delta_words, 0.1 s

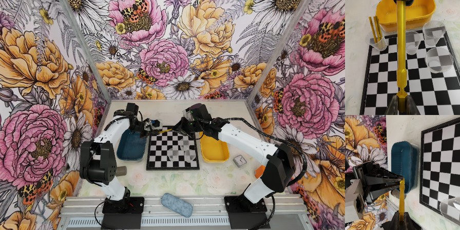R 13 639 436, -76 58 28, 61 79 0, 6. L -79 699 452, 78 62 9, -4 19 -98, 12. Camera 879, 0 77 64, 100 -1 0

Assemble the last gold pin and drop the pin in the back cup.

R down 1 away 1 tipaway 0 close 6 L right 6 up 5 near 2 tipaway 0 close 12
